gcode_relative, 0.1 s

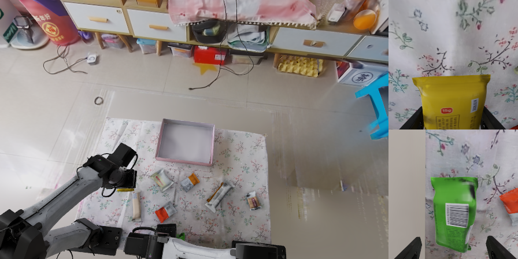R 7 25 59, 1 -1 -100, 99 15 1, 76. L 201 223 58, 2 0 -100, 13 -99 0, 62. Camera 70 -48 920, 41 3 -91, 10 -99 2

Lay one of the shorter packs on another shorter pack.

T1 G91 G1 X0.0 Y0.0 Z0.0 A0.0 B0.0 C0.0 S76.3
T2 G91 G1 X3.2 Y-12.9 Z0.4 A0.1 B0.1 C3.3 S60.1
